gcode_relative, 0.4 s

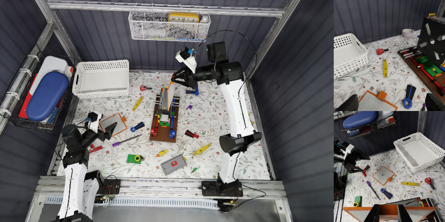R 376 -50 403, 14 90 -42, 95 -24 -18, 23. L 273 261 200, 83 -49 -25, -51 -86 1, 82. Camera -100 -15 981, 48 -1 -88, 2 -100 2

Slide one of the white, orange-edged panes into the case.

T1 G91 G1 X2.4 Y19.5 Z-0.4 A0.9 B-6.1 C4.3 S0.0
T2 G91 G1 X0.0 Y0.0 Z0.0 A0.0 B0.0 C0.0 S82.0
